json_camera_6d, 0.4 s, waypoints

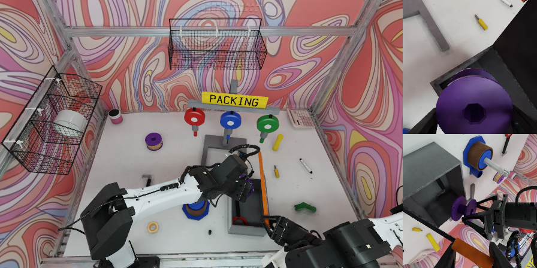R 190 250 631, -50 -12 86, -73 -48 -48, 36. L 132 181 777, 52 21 83, 77 30 -56, 77. Camera 872, 0 -63 -78
{"right": {"position": [0.190, 0.250, 0.631], "rotation": [-0.473, 0.867, -0.157, -0.728, -0.485, -0.485], "gripper": 0.036}, "left": {"position": [0.132, 0.181, 0.777], "rotation": [0.367, -0.930, 0.008, 0.771, 0.300, -0.561], "gripper": 0.077}}

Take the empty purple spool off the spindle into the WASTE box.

{"right": {"position": [0.190, 0.250, 0.632], "rotation": [-0.473, 0.867, -0.157, -0.728, -0.485, -0.485], "gripper": 0.035}, "left": {"position": [0.149, 0.177, 0.775], "rotation": [0.352, -0.934, -0.060, 0.729, 0.314, -0.608], "gripper": 0.096}}
